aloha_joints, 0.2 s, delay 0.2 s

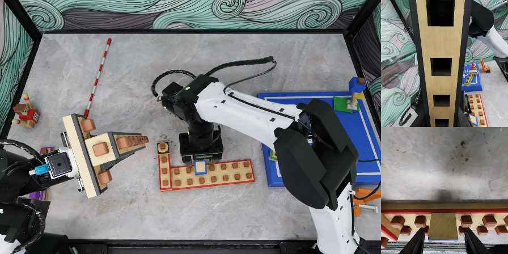R joints 47 126 97 -73 -11 39, 231 -18 47, -27 -2 -96, 9 -100 -1, 51. L joints -7 37 16 30 64 17, 181 126 282, 31 -95 8, -85 -31 -42, 31. Camera -3 7 717, 45 0 -89, 0 -100 0
[-0.124, 0.647, 0.275, 0.524, 1.109, 0.296, 0.34, 0.818, 2.202, 1.687, -1.274, -0.193, 0.689, 0.54]

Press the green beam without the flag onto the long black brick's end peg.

[-0.124, 0.647, 0.275, 0.524, 1.109, 0.296, 0.19, 0.774, 2.235, 1.930, -1.456, -0.200, 0.547, 0.55]
